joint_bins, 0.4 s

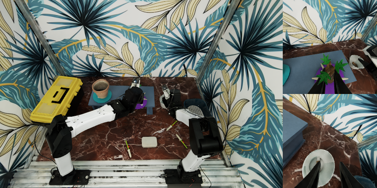R joints 6 95 50 16 7 -26, 472 -268 129, 87 -1 -50, 24 -87 44, 45. L joints -52 106 88 -8 -36 -16, 413 -52 255, 90 -21 -37, -23 -97 0, 15. Camera -115 -56 882, 62 -2 -78, -1 -100 2

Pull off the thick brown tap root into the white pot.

128 126 127 127 126 128 127 128 128 128 128 128 128 0
